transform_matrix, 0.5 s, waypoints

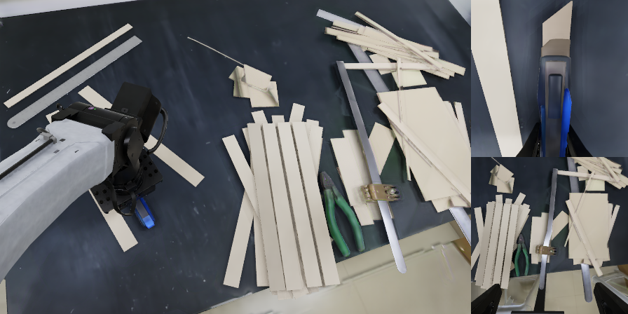R 273 -346 304, 46 1 -89, 2 -100 0, 95. L 364 137 15, 7 4 -100, 40 -91 0, 25. Camera 138 59 599, 41 -19 -89, -20 -97 11
right matrix: 0.886 0.017 0.464 0.273 0.015 -1.000 0.008 -0.346 0.464 0.000 -0.886 0.304; gripper: 0.095
left matrix: 0.912 0.404 0.073 0.364 0.402 -0.915 0.035 0.137 0.081 -0.003 -0.997 0.015; gripper: 0.025

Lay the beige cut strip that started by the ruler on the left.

right matrix: 0.885 0.017 0.465 0.273 0.015 -1.000 0.008 -0.346 0.465 0.000 -0.886 0.304
left matrix: 0.910 0.407 0.075 0.366 0.404 -0.913 0.050 0.138 0.089 -0.015 -0.996 0.016; gripper: 0.043
